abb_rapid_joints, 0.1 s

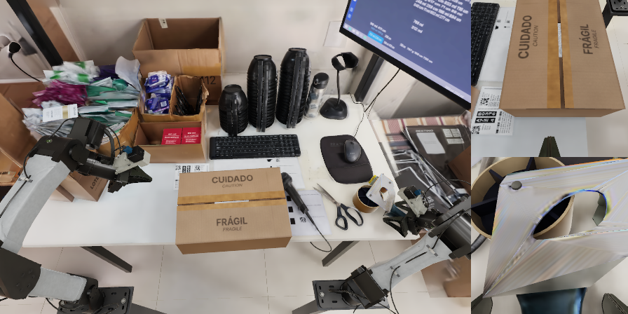R joints -62 120 72 -62 -45 -109, 244 -586 28, 52 55 -66, 65 -75 -11, 89. L joints -12 87 85 -72 47 68, 273 197 259, 2 -76 -65, -100 -5 2, 0. Camera -96 -46 911, 55 0 -83, -3 -100 -1
T_ROB_R: MoveAbsJ [-62.0,120.4,72.1,-61.6,-45.3,-108.7], vmax, fine, tool0;
T_ROB_R: g_MoveTo 88.7;
T_ROB_L: MoveAbsJ [-12.1,87.3,85.3,-72.4,47.3,68.0], vmax, fine, tool0;
T_ROB_L: g_MoveTo 0.0;

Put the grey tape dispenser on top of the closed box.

T_ROB_R: MoveAbsJ [-62.0,120.0,71.7,-60.8,-45.6,-108.5], vmax, fine, tool0;
T_ROB_R: g_MoveTo 49.4;
